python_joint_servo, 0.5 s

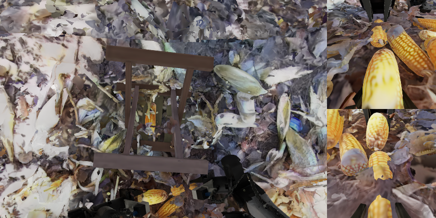R joints 23 93 18 1 -56 -67, 136 -182 11, -17 83 -53, 98 17 -5, 34. L joints -72 115 27 59 8 3, 101 -13 14, 12 -88 -46, -99 -15 2, 47. Camera 356 -3 823, 9 -9 -99, 0 -100 9
right.servo_j([0.393, 1.624, 0.320, 0.025, -0.979, -1.161])
right.gripper.move(0.034)
left.servo_j([-1.265, 2.000, 0.480, 1.037, 0.145, 0.054])
left.gripper.move(0.047)

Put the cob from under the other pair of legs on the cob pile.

right.servo_j([0.397, 1.614, 0.313, 0.065, -0.983, -1.156])
right.gripper.move(0.000)
left.servo_j([-1.271, 2.012, 0.480, 1.067, 0.108, 0.051])
left.gripper.move(0.004)
